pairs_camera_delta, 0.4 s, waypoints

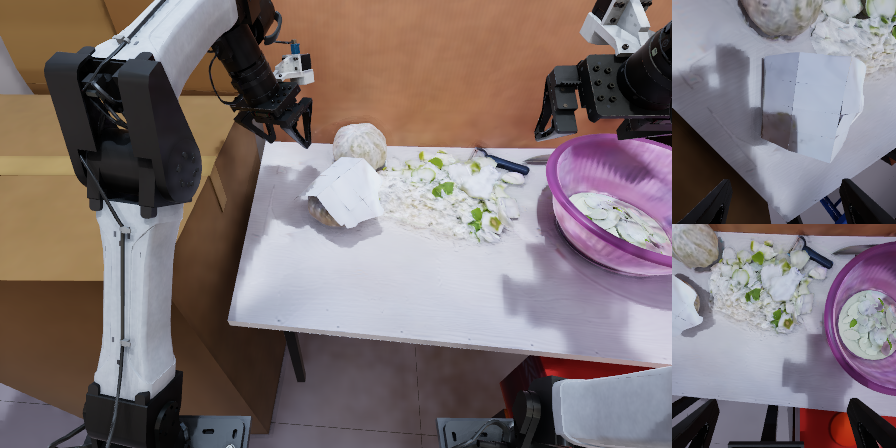R 287 -108 419, 1 24 97, 100 0 -1, 95. L -83 -146 621, 32 59 74, 81 23 -54, 79. Camera 555, -1 -65 -76

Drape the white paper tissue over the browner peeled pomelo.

done
